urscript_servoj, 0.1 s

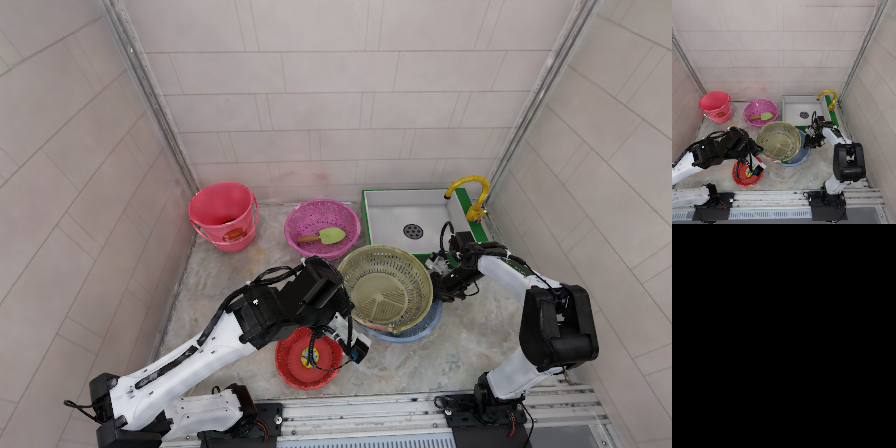R joints 2 93 61 -58 -29 2, 272 -213 87, -2 47 -88, 0 88 47, 12. L joints -58 65 72 -54 0 89, 165 39 280, 36 -59 -72, 38 -61 69, 15. Camera -126 82 909, 65 -3 -76, -4 -100 1
servoj([0.0409, 1.6242, 1.0730, -1.0150, -0.5065, 0.0357]) # right
rq_move(223) # right
servoj([-1.0046, 1.1349, 1.2599, -0.9369, 0.0052, 1.5613]) # left
rq_move(213) # left

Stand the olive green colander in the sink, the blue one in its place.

servoj([0.0342, 1.6565, 0.9931, -0.8954, -0.5333, 0.0070]) # right
rq_move(255) # right
rq_move(255) # left
